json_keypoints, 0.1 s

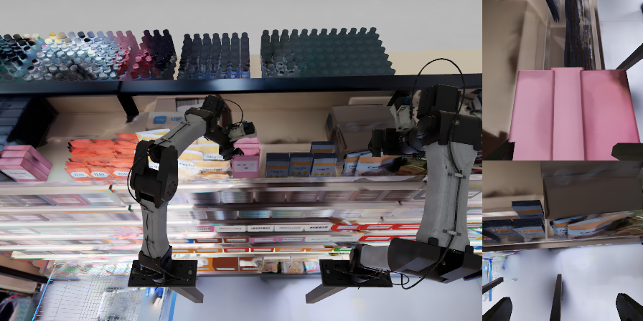R 267 -350 323, 46 -1 -89, -4 -100 -1, 92. L 397 45 132, 1 -69 -73, -100 -1 -1, 71. Camera -163 34 941, 53 2 -84, 0 -100 -2
{"right": {"points": [211.8, -349.2, 429.5, 268.8, -293.9, 323.5, 264.6, -406.0, 322.1]}, "left": {"points": [395.7, 127.1, 219.6, 351.7, 44.4, 131.9, 442.5, 45.2, 132.6]}}

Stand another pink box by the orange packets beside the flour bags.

{"right": {"points": [211.7, -349.1, 429.6, 268.8, -293.8, 323.6, 264.6, -405.9, 322.2]}, "left": {"points": [393.1, 121.8, 212.6, 349.8, 39.9, 125.1, 435.7, 40.1, 124.6]}}
